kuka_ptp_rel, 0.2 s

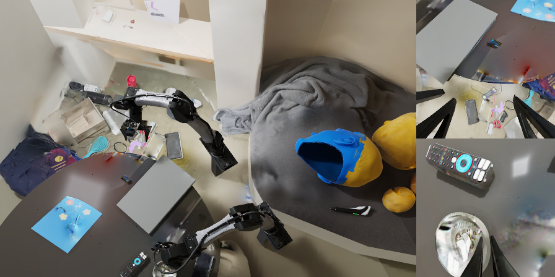R joints 170 116 84 -28 6 39, -487 -126 22, -48 18 -86, 71 66 -26, 11. L joints 133 122 111 -88 -38 -102, -335 439 104, -38 -51 -77, -79 61 -1, 92. Camera -489 -466 1821, 23 38 -90, 85 -53 0

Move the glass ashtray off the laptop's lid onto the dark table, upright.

R: PTP_REL {A1 0.09, A2 -0.16, A3 -0.10, A4 0.31, A5 0.27, A6 0.21}
R: GRIP(23.8)
